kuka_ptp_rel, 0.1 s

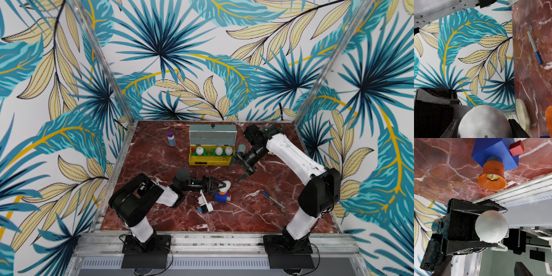R joints 26 100 92 -85 -46 73, 229 -64 216, -36 64 -68, -79 -60 -15, 58. L joints -37 97 24 72 56 99, 196 -22 165, -5 -100 -1, 14 0 -99, 44. Camera -106 55 889, 62 -1 -78, 0 -100 1

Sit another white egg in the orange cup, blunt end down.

R: PTP_REL {A1 0.84, A2 -0.45, A3 -1.62, A4 2.27, A5 -0.11, A6 1.42}
R: GRIP(58.7)
L: PTP_REL {A1 -0.19, A2 -0.09, A3 -0.05, A4 -0.16, A5 -0.01, A6 0.03}
L: GRIP(40.4)
